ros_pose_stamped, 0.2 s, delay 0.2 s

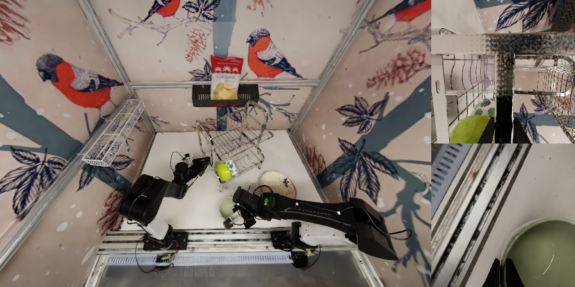R 76 -28 72, -10 43 -89, 90 43 10, 6. L 372 108 146, 71 -70 -10, 6 -8 100, 19. Camera -48 62 797, 64 0 -77, -1 -100 -1
right_pose: {position: {x: 0.0757, y: -0.0282, z: 0.0718}, orientation: {x: -0.509, y: -0.829, z: -0.162, w: 0.162}}
right_gripper: {position: 0.0057}
left_pose: {position: {x: 0.3719, y: 0.1083, z: 0.1462}, orientation: {x: 0.684, y: 0.281, z: 0.264, w: 0.618}}
left_gripper: {position: 0.0187}

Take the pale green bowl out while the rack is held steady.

right_pose: {position: {x: 0.0774, y: -0.0233, z: 0.0688}, orientation: {x: -0.505, y: -0.830, z: -0.170, w: 0.167}}
right_gripper: {position: 0.0195}
left_pose: {position: {x: 0.3729, y: 0.1101, z: 0.1450}, orientation: {x: 0.685, y: 0.284, z: 0.265, w: 0.617}}
left_gripper: {position: 0.0053}
